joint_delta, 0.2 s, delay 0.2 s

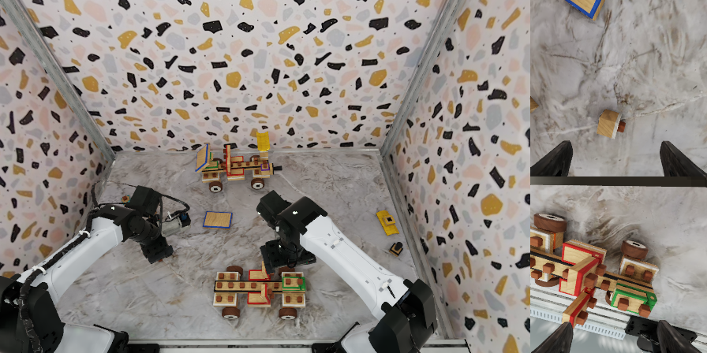R joints 39 83 79 -82 -5 24, 187 -135 175, 2 11 -99, 27 -96 -10, 77. L joints -16 83 61 -53 1 46, 285 221 112, 24 -7 -97, -86 -48 -18, 77. Camera -118 -107 907, 63 2 -77, 0 -100 -3

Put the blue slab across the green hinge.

R462713672627390059514 L500500500500500500501
